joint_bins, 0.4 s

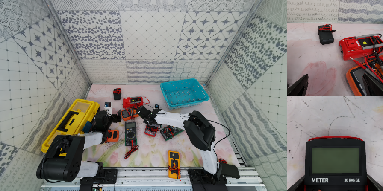R joints 50 123 85 -41 28 66, 341 -26 25, 44 -18 -88, -33 -94 2, 85. L joints -5 84 21 40 1 -2, 380 271 101, 90 -10 -41, -8 -99 6, 93. Camera -44 60 802, 63 -1 -78, 0 -100 1

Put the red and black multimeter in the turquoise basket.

129 116 161 82 134 146 122 128 128 128 128 128 128 255
